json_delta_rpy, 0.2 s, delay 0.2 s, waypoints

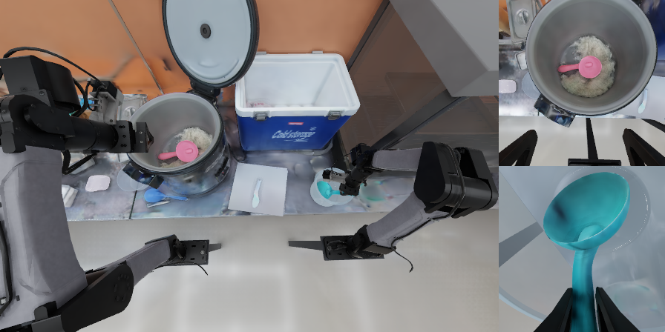R 226 -371 119, -17 -5 -98, 87 -47 -13, 25. L 278 358 494, 47 2 -88, 2 -100 -1, 92. Camera 30 67 882, 40 -2 -92, -3 -100 1

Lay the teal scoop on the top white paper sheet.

{"right": {"position": {"x": 2.8, "y": -1.2, "z": 47.6}, "rotation": {"roll": 0.3, "pitch": 1.5, "yaw": 0.5}, "grip": 0.17}, "left": {"position": {"x": -0.1, "y": -0.1, "z": 0.2}}}
